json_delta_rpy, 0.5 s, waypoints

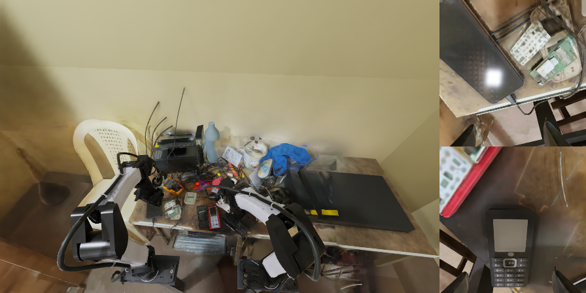R 198 -106 49, 2 -1 -100, 80 -60 2, 71. L 240 266 110, -1 0 -100, -35 -94 0, 58. Camera -109 -62 845, 69 5 -72, 5 -100 -2

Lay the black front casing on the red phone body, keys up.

{"right": {"position": {"x": -0.9, "y": -0.1, "z": -3.6}, "rotation": {"roll": 0.2, "pitch": 1.5, "yaw": -0.5}, "grip": 0.79}, "left": {"position": {"x": 0.1, "y": 0.0, "z": 0.0}, "rotation": {"roll": 0.1, "pitch": 0.0, "yaw": -0.1}}}
